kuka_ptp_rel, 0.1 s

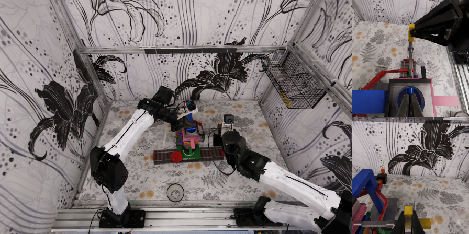R joints 46 62 47 -5 41 13, 314 -140 292, 97 5 -25, 5 -100 1, 9. L joints -27 103 104 -56 46 40, 322 -8 295, 2 -80 -60, -100 -6 5, 3. Camera -129 58 897, 64 0 -77, -1 -100 -1

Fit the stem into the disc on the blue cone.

R: PTP_REL {A1 0.19, A2 0.25, A3 0.20, A4 -0.01, A5 0.19, A6 0.08}
R: GRIP(0.0)
L: PTP_REL {A1 0.02, A2 0.06, A3 -0.04, A4 -0.05, A5 0.12, A6 0.01}
L: GRIP(0.0)
